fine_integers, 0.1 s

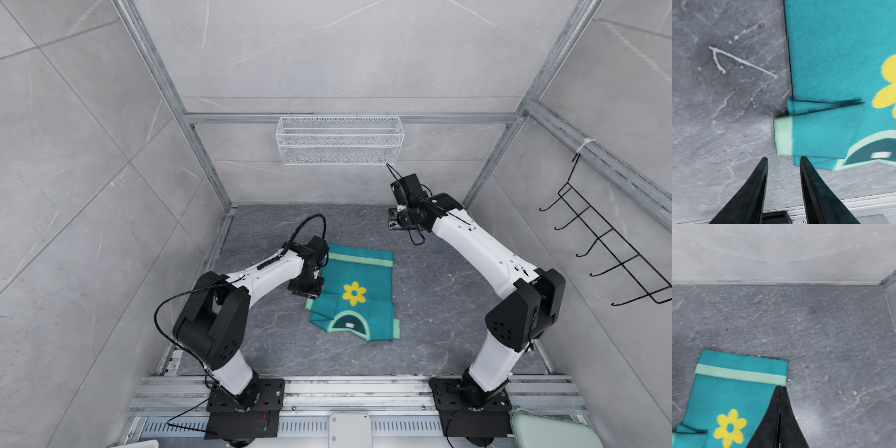R 444 -146 227, 59 -4 -80, -2 -100 3, 0. L 265 151 58, 0 -1 -100, -26 -97 1, 33. Camera -47 64 799, 64 0 -77, 0 -100 0
44418,-14633,22735,29465,-195,9688,0,26469,15122,5814,31015,-4111,98,3260

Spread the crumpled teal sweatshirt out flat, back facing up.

44423,-14650,22736,29459,-198,9689,0,26794,14905,3907,31069,-4017,-26,3402
